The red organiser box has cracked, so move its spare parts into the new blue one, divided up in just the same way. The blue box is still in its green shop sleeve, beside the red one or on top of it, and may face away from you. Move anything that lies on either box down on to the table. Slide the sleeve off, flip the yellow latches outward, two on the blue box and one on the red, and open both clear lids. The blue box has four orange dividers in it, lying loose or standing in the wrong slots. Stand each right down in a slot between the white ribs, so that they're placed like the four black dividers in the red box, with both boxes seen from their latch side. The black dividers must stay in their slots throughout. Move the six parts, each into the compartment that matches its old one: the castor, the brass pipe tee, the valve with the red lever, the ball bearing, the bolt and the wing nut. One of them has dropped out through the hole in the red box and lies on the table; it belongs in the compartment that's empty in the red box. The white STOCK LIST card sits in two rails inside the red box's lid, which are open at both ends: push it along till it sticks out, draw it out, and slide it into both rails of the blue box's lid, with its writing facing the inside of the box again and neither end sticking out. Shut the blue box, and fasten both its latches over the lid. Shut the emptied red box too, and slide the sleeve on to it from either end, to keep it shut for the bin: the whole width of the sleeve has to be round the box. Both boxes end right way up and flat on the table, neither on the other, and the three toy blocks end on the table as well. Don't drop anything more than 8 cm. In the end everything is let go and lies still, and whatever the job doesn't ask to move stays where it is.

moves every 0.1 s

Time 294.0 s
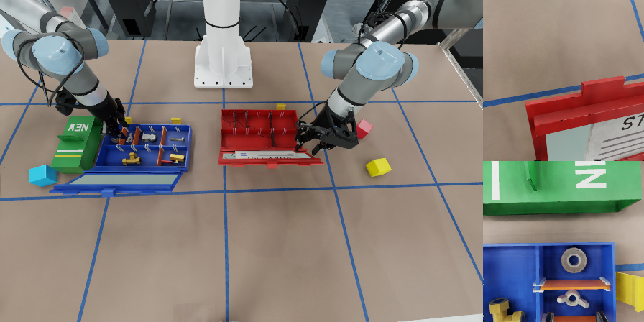C565 R406663349500600500499500600045 L561647326480597484403483517056

L489501495
L483500496
L479500497
L477501499
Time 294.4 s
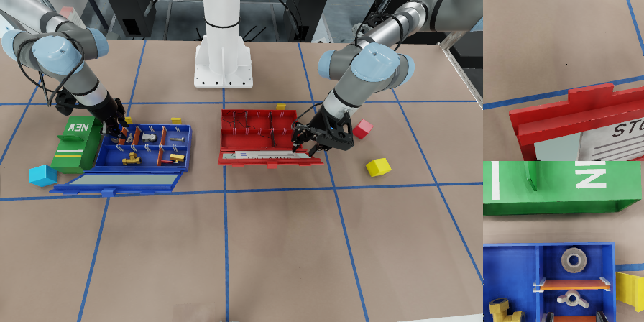C565 R406663349500600500499500600045 L558647325480597484403482517056

L476500499
L478500499
L478500499
L478500499
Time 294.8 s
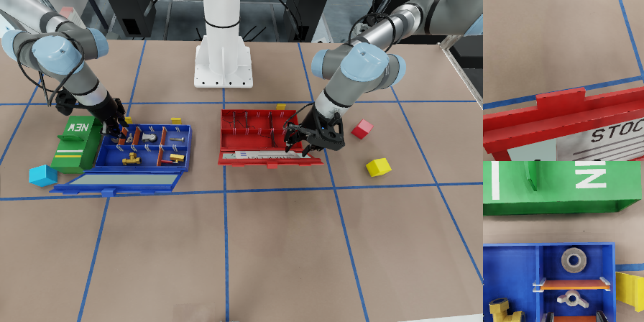C565 R406663349500600500499500600045 L552647325480597484403482517056

L477500499
L476500499
L476500499
L476500499
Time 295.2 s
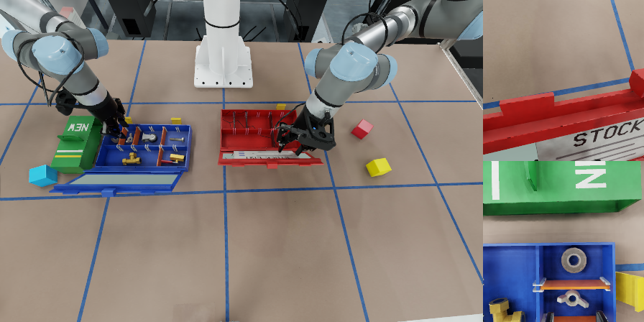C565 R406663349500600500499500600045 L546647325480597484403483517056

L478500499
L478500499
L478500499
L477500499
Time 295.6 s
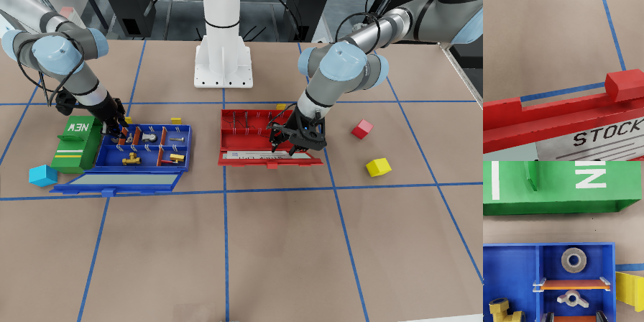C565 R406662349500600500499500600045 L541647325480597484403483517056

L476500499
L475500498
L475500498
L478500499
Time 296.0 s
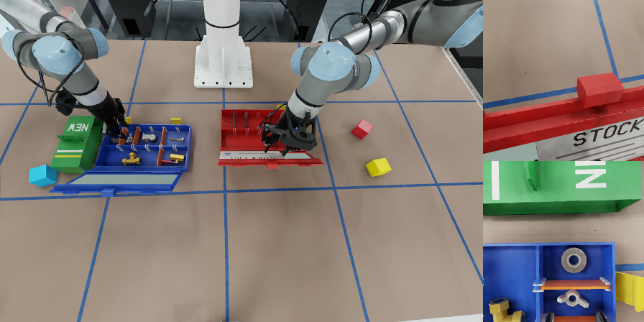C565 R406662349500600500499500600045 L535647325480597484403483517056

L478500499
L478500499
L477500499
L476500499
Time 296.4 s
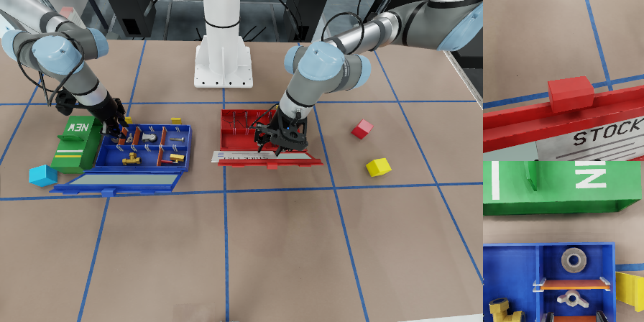C565 R406662349500600500499500600045 L530647325480597484403483517056

L475500499
L475500499
L477500499
L478500499
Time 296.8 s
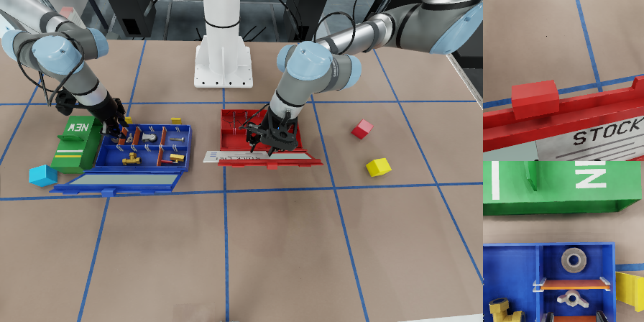C565 R406662349500600500499500600045 L524647324480597484403483517056

L477500499
L477500499
L476500499
L477500499
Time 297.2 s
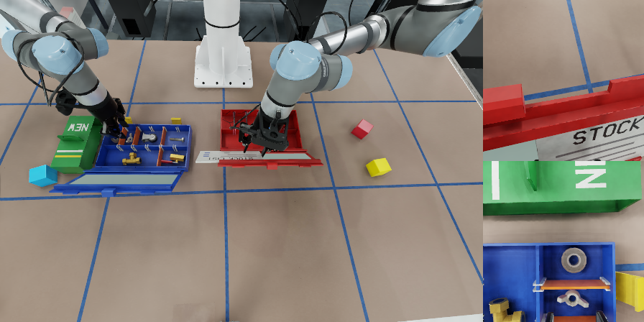C565 R406662349500600500499500600045 L518647324480597484403483517056

L479500499
L480500499
L483500499
L488499500
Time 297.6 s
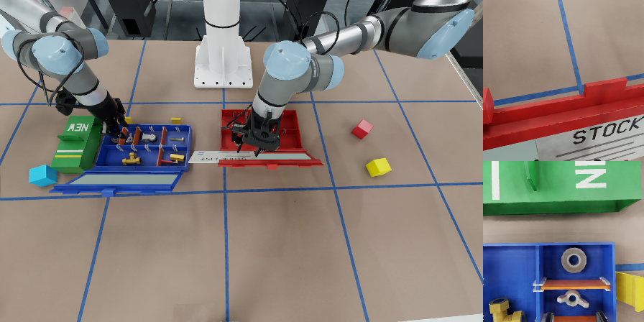C565 R406662349500600500499500600045 L514647324480597484403483517056

L493498502
L498496503
L500495505
L503491508500500500487
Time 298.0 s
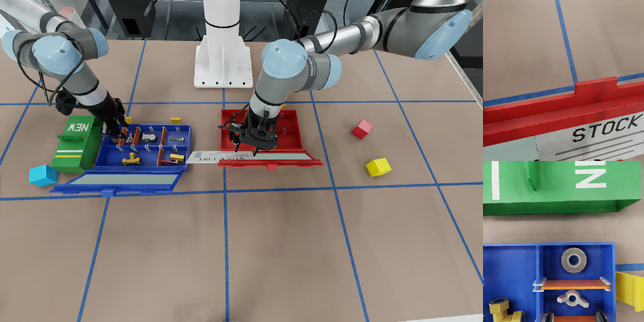C565 R406662349500600500499500600045 L512647325480597484403483517056

L506489511500500500487
L508488514500500500487
L510486516
L508489513500500500494
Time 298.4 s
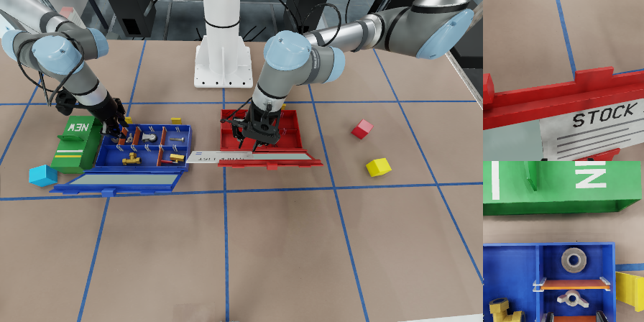C565 R406662349500600500499500600045 L514644328480597484403482517042

L506492509
L504495505
L502497502
hold
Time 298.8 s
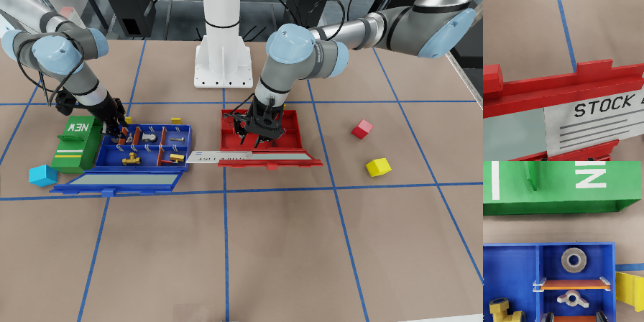C565 R406662349500600500499500600045 L515642330480597485403482517042

hold
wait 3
L502499497501497499500
L508494491505489498500
L517484484510477496500
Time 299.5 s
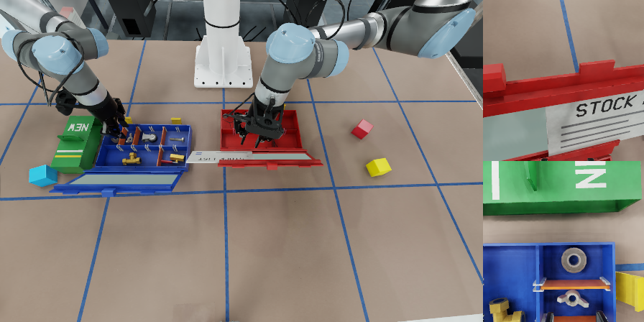C565 R406662349500600500499500600045 L516642329481597485402483514042

L527472477516464494500
L535460473519452492500
L539450473521444491500
L539444475521442490500
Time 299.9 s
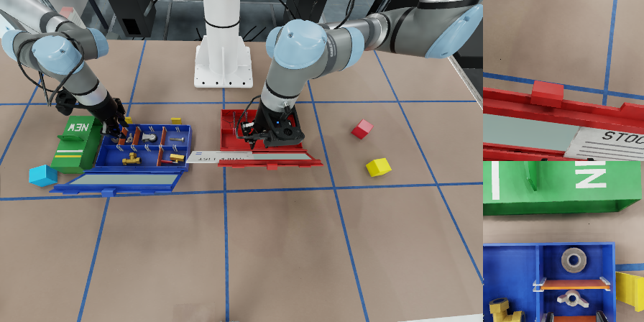C565 R406662349500600500499500600045 L523634323491599495403490477042

L534445480519446491500
L526454485515457493500
L517467491510470495500
L510479494506482497500
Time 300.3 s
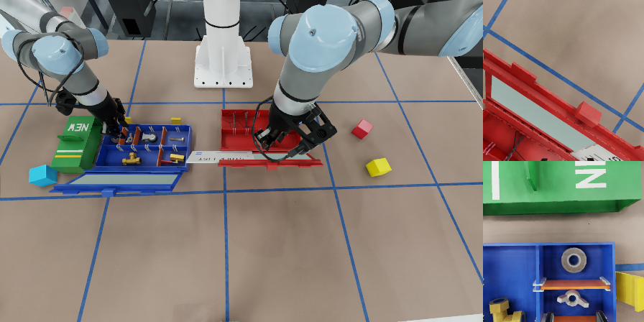C565 R406662349500600500499500600045 L530623319497600506419501442042

L505489497503490499500
L503494498501495500500
L501497499
L501498499
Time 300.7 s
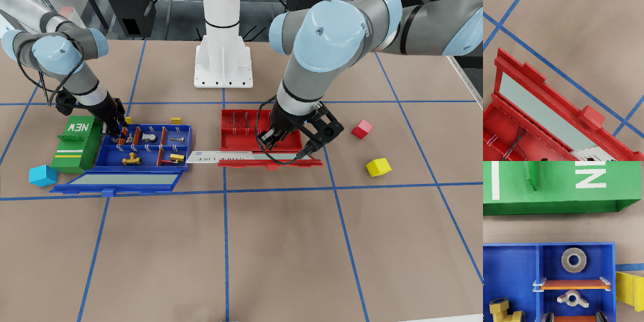C565 R406662349500600500499500600045 L531621319497600507422503437042

hold
hold
hold
L501501499501498499500
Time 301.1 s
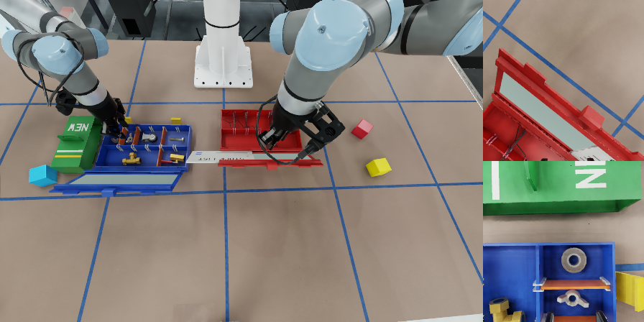C565 R406662349500600500499500600045 L531621319497600507423502437042

L504505496503490498500
L509509493507479496500
L515514488510466493500
L519517485513455491500
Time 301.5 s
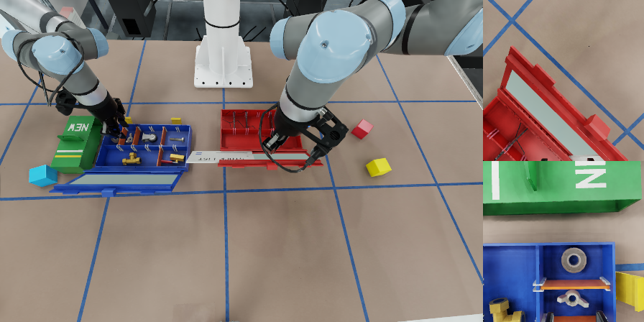C565 R406662349500600500499500600045 L533623317498599511433507426042

L522518482515446489500
L523517481516442487500
L523515482515443487500
L520512484514449488500
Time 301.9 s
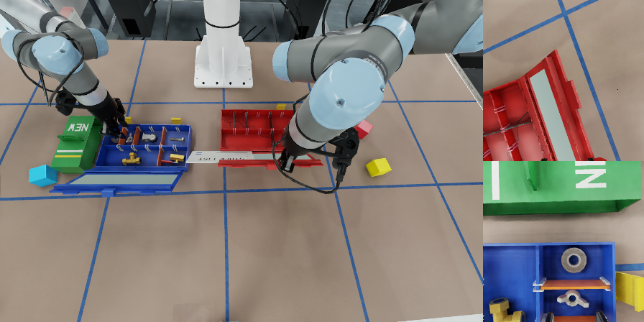C565 R406662349500600500499500600045 L539627313500597524474523406042

L515508488511461490500
L510505492507474493500
L505503495504485496500
L502501497502492498500
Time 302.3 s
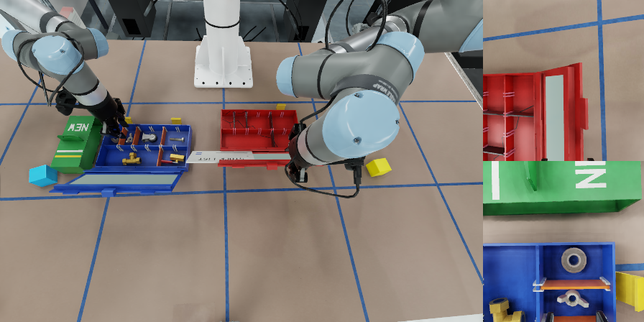C565 R406662349500600500499500600045 L542628311499595530500530405042

L501501498501496499500
hold
hold
hold
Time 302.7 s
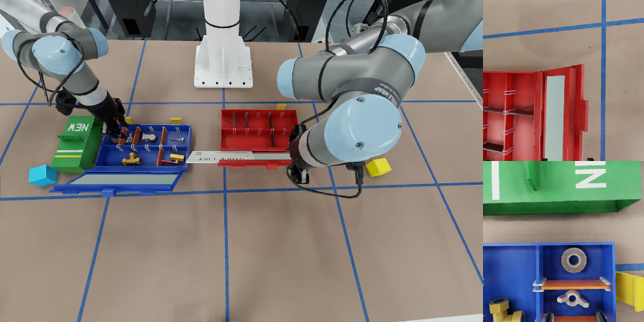C565 R406662349500600500499500600045 L542628310499595531503531405042

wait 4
R500500499500498500500
R500500498500496500500
R500499496500493501500
R500499493501491501500
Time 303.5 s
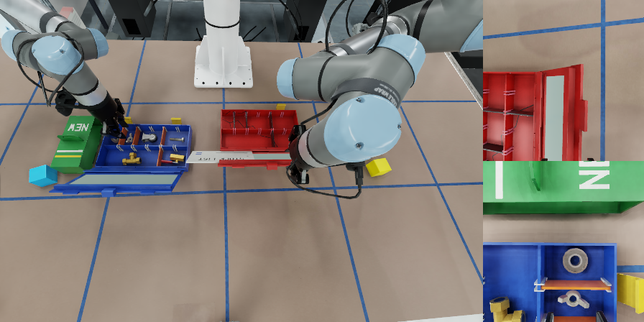C565 R406662349500600500496500600045 L542628310499595531503531405042

R501499491501488501500
R501499489502486501500
R501498487502483502500
R501498486502481502500
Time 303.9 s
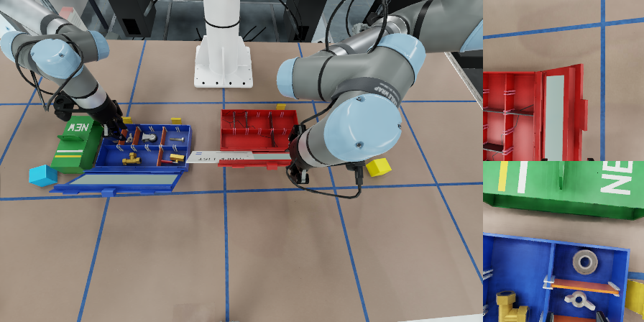C565 R406662347498600501484498599045 L542628310499595531503531405042

R501497484502478502500
R501496482503476502500
R501495481503474502500
R501494479504472502500
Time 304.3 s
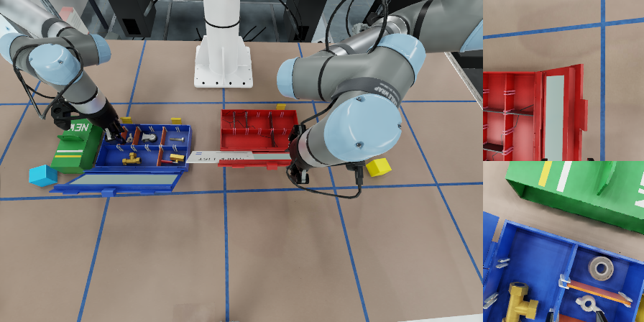C565 R406661343496600503466496594045 L542628310499595531503531405042

R501493478504471501500
R501492477505469501500
R501491476505468501500
R502489475506467500500
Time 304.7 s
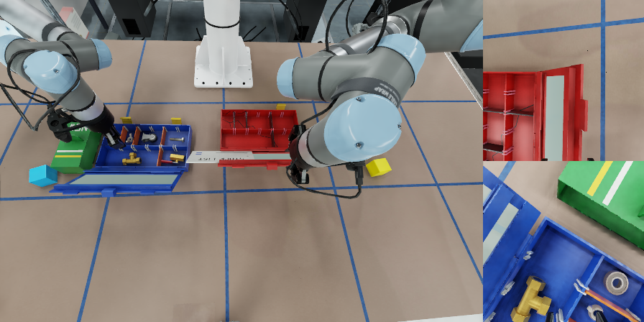C565 R406660338494600506443492582045 L542628310499595531503531405042

R502488474506466500500
R502486473507465500500
R503485473507464499500
R503484473507464499500
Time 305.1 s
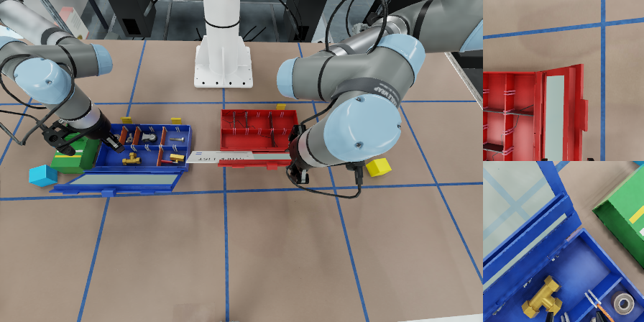C565 R407656331492599509422488562045 L542628310499595531503531405042

R503482473507463498500
R503481472507463497500
R503480472507463497500
R503479472508463496500
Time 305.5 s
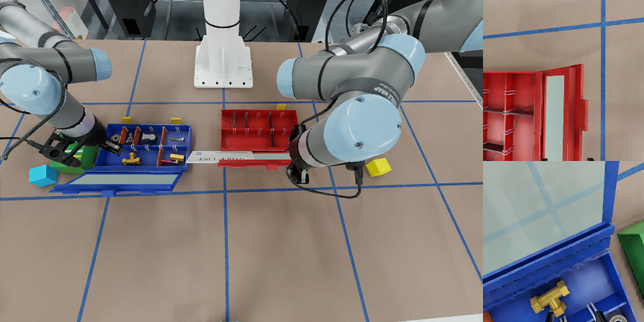C565 R407652325491599512407487534045 L542628310499595531503531405042

R504477473508464496500
R504476473508464495500
R504475474508465495500
R504475474507465494500
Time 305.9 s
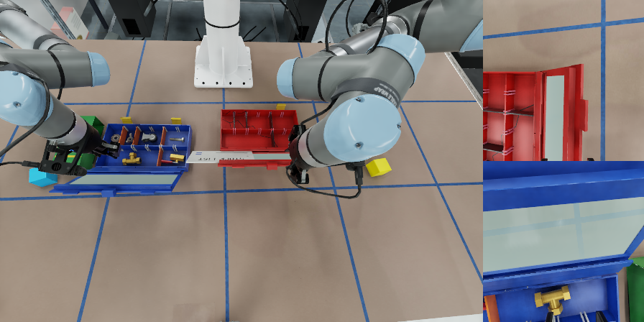C565 R408647319490598516401489504045 L542628310499595531503531405042

R504474475507466494500
R505474476507467493500
R505474477507468493500
R505474478507469493500
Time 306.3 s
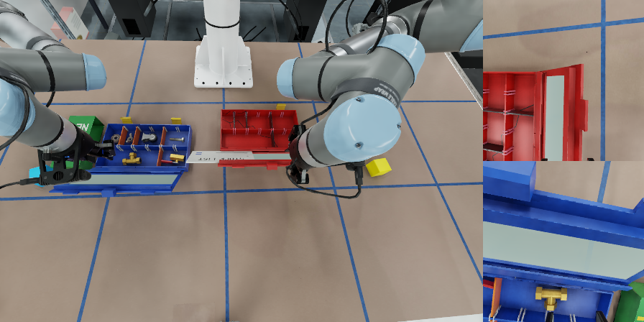C565 R409641313490598519403495476045 L542628310499595531503531405042

R505474479506470493500
R504474480506472493500
R504475481505473493500
R504476482505475493500
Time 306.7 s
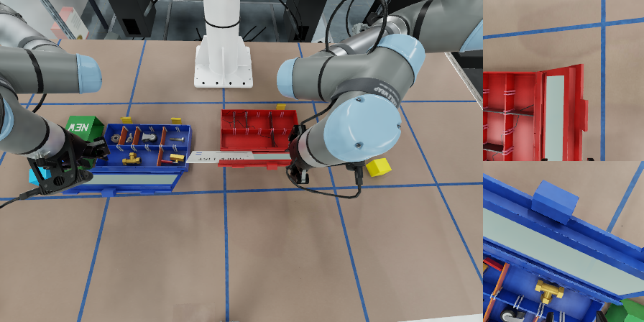C565 R409635308491597522412502453045 L542628310499595531503531405042

R504477484504477493500
R504478485504479493500
R504480487503481494500
R504482488503483495500
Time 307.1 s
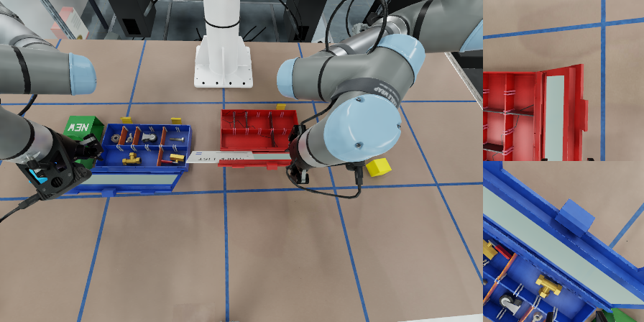C565 R410630305492597524422509438045 L542628310499595531503531405042

R503484490502486495500
R503487492502488496500
R503489493501491497500
R502492495501494498500
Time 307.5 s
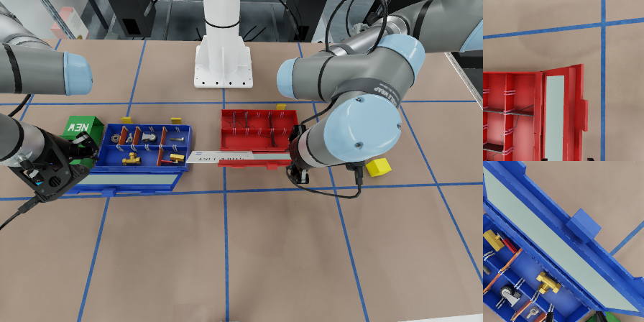C565 R411627303493597524429512430045 L542628310499595531503531405042

R502495496501496499500
R501496498
R501498498
R501498499
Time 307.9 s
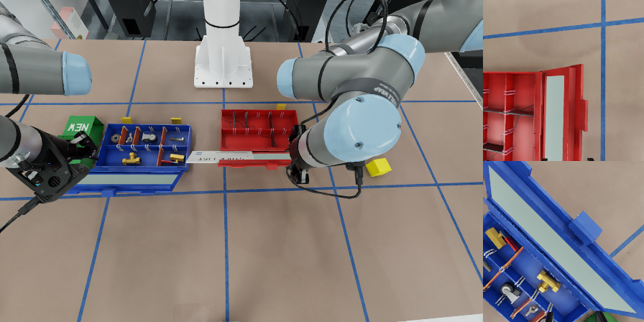C565 R411626302493597525431513429045 L542628310499595531503531405042

hold
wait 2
R501500499500499499500
R501501496501495498500
R502503492502489496500
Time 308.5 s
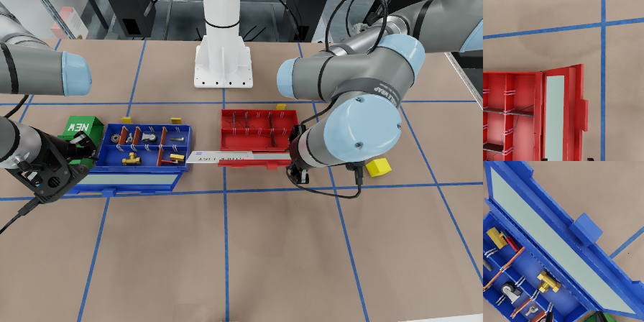C565 R411626302493597525432514428045 L542628310499595531503531405042

R504504486503482493500
R505505482503475491500
R506505478504469489500
R506505475504465487500
